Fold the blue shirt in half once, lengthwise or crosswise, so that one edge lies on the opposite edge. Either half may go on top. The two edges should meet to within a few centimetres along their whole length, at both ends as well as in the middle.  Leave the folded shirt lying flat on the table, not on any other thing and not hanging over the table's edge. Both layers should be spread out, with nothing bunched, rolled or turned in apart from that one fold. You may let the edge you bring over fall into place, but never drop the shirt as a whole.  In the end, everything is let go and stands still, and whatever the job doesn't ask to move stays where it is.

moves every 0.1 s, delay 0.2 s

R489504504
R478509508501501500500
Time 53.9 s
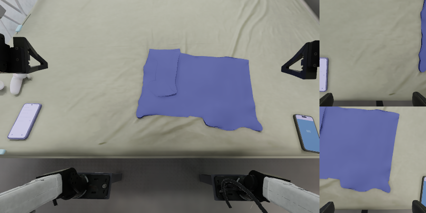C565 R588555306502588548600496503094 L419551309496587550600503504094

R462516514503501500494
R455518518505504500494
R447518523508508499492
R442518529511511499495
R439521533512513500492
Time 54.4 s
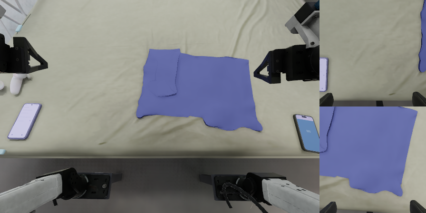C565 R570564310498589546599497510086 L419551309496587550600503504094

R440525537512514500495
R440529540511515500492
R439530539512514501494
R438530538513514501491
R438531537513513501494
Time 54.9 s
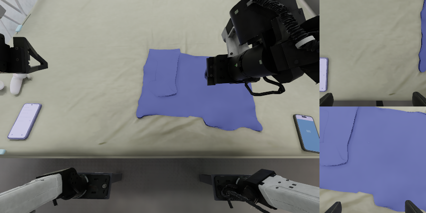C565 R541577319501586551600495507074 L419551309496587550600503504094

R438533537513513502490
R437531537514512502493
R435526539517512504490
R434525539518511504493
R438528536517510504489
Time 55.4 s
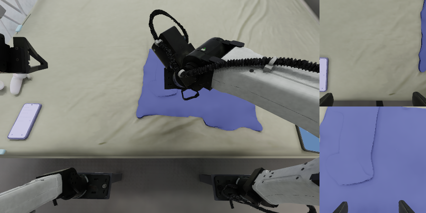C565 R517595327506583556600492500060 L419551309496587550600503504094

R442531533516510503492
R451530529514509502493
R457528526512508502500
R467523521510507502500
R474519518508506501500
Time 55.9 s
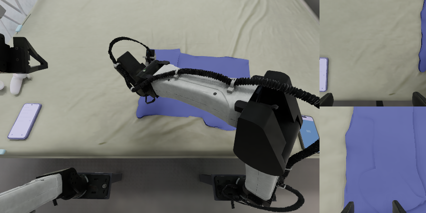C565 R491614338508575565600495494045 L419551309496587550600503504094

R481514513507505500500
R485511511506504500500
R492506507505504500500
R496502505505503499500
R498499504504503499500
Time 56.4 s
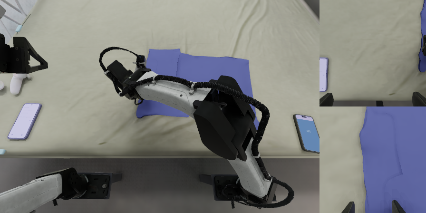C565 R483621341508573567600497491045 L419551309496587550600503504094

R498498504504503499500
R498499504504503499500
R499500503504503498500
R500502502503502498500
hold
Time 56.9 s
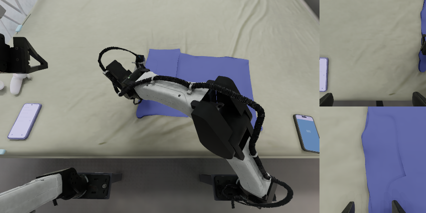C565 R482620342509572569599498490045 L419551309496587550600503504094

hold
hold
hold
hold
hold
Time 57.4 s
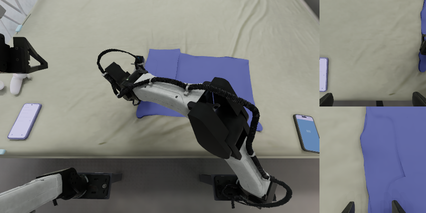C565 R483621342511571570599496488045 L419551309496587550600503504094

hold
R500503500
R499506500
R499506500
R500509499
R501510499
R501511499
R502513498
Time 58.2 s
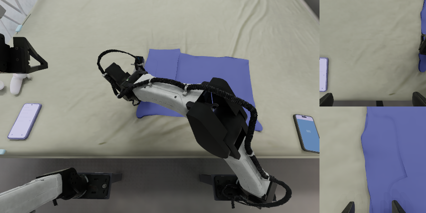C565 R482622343511570571599497488045 L419551309496587550600503504094

R503515497
R504518496
R505520496498500498500
R505520495497500498500
R506520495497500498500
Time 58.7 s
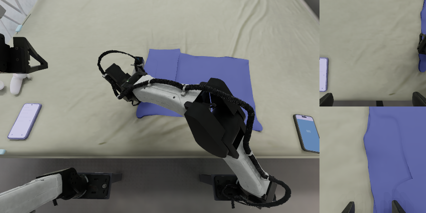C565 R481624344509569571599499488045 L419551309496587550600503504094

R506520495498500498500
R506519495498500498500
R505520495498500498500
R505520495498500498500
R506520495497500498500
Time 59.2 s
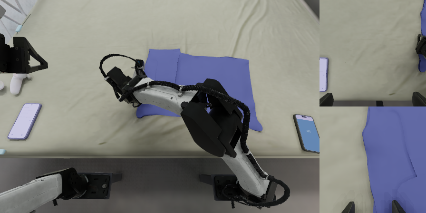C565 R481627344510569571599499488045 L419551309496587550600503504094

R506522494497500498500
R506525494496499497500
R506527493496499497500
R500500500500500500500
R500500500
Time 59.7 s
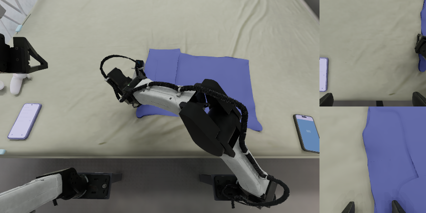C565 R481627344510568573599500487045 L419551309496587550600503504094

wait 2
R501505499
R501509499
R501509499
R501509498499500500460
R501509499499500500460
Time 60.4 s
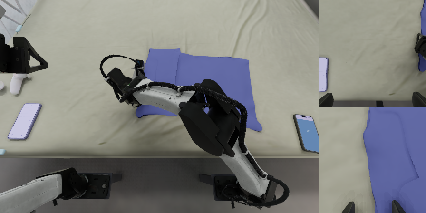C565 R480627345510567573599500487045 L419551309496587550600503504094

R500510498498499500476
R501509497498499500492
R501508497498499500492
R501508497498499500492
R501507497
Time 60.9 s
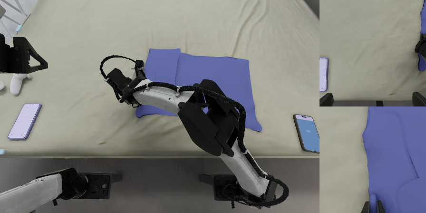C565 R481627345510567574599500486009 L419551309496587550600503504094

R501507497
R501506497
R501506497
R501505497
R501505497
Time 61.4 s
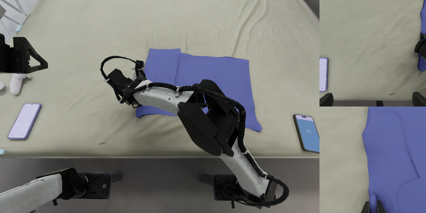C565 R480628345510566574599501486009 L419551309496587550600503504094

R501504497
R501504497
R501504497
R501504498
R501503498
R501503498
R501503498
R501503498
R501502499
R501502499
R501502499
R501502499
R501502499
R501502499
R501502499
R501502499
R501502499
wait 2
R502494499500500501492
R503486498500500502492
R506472498501500505492
R509457498501500508492
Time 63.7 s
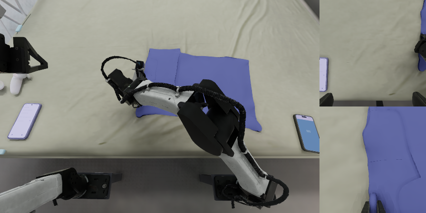C565 R480628345509567574599501487009 L419551309496587550600503504094

R514437499502500512492
R517418502505501516492
R525399507509503520492
R530384512513505523492
R536379514515506525492
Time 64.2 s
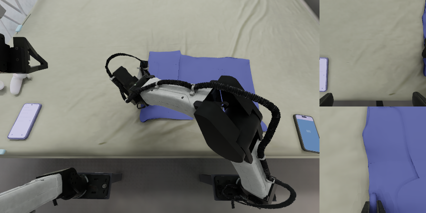C565 R486621338500575566599507491008 L419551309496587550600503504094

R541382513516507525492
R546389510515507524492
R548394508514506523492
R552398505514506523492
R554400503515505524492
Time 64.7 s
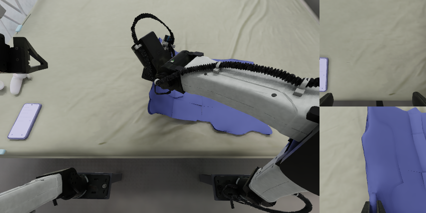C565 R500595339487572568595529488008 L419551309496587550600503504094

R559404500515504523492
R562407499516504523492
R566416497516503522492
R569424495516502521492
R571435493516501519492
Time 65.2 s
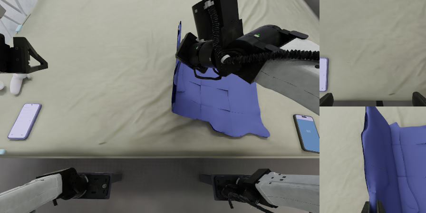C565 R524575337475566570585550483008 L419551309496587550600503504094

R571442491517500518492
R570453490518499517492
R568460490519498516492
R565467491520497515492
R562469493522496514492
